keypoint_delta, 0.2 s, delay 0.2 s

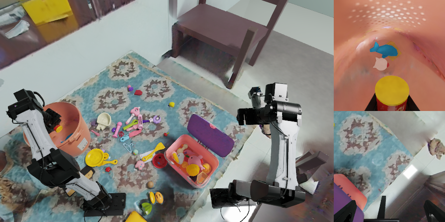R 349 669 397, -1 89 45, 100 -1 3, 95. L -533 734 395, -18 96 22, 50 -11 86, 31. Camera 979, -1 84 54, 100 1 0

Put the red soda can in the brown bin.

R500500500 L501492497480500481511494535
